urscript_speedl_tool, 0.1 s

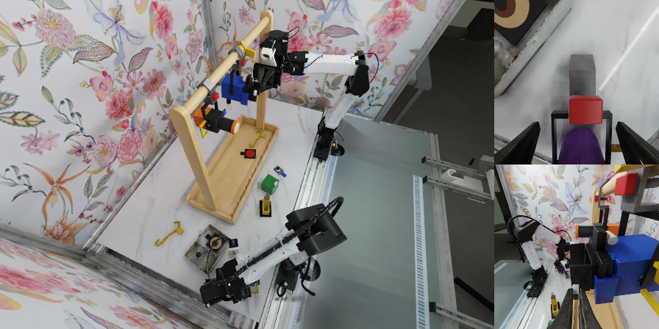R 41 448 614, -36 0 -93, -93 1 36, 7. L -40 842 100, -4 98 19, 99 1 16, 90. Camera 883, -1 83 56, 100 1 0

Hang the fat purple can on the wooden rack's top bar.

speedl(in_tool([0.016, -0.012, -0.005, -0.03, 0.04, -0.20]), a=5) # right
rq_move(246) # right
speedl(in_tool([0.000, 0.000, 0.000, 0.00, 0.00, 0.00]), a=5) # left
rq_move(7) # left
